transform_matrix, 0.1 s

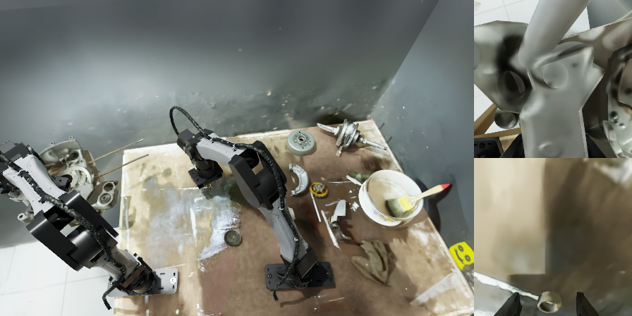R 319 45 13, -1 -1 -100, 50 -87 0, 47. L 183 450 158, 0 14 -99, 99 -10 -1, 47. Camera -177 -31 922, 55 -3 -83, -4 -100 1
right matrix: 0.867 0.499 -0.006 0.319 0.499 -0.867 -0.007 0.045 -0.009 0.003 -1.000 0.013; gripper: 0.047
left matrix: 0.103 0.995 0.001 0.183 0.985 -0.103 0.138 0.450 0.137 -0.013 -0.990 0.158; gripper: 0.047

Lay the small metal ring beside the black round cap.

right matrix: 0.867 0.498 -0.008 0.318 0.498 -0.867 -0.008 0.043 -0.011 0.003 -1.000 0.011; gripper: 0.042
left matrix: 0.102 0.995 0.002 0.183 0.985 -0.102 0.139 0.450 0.139 -0.012 -0.990 0.158; gripper: 0.002
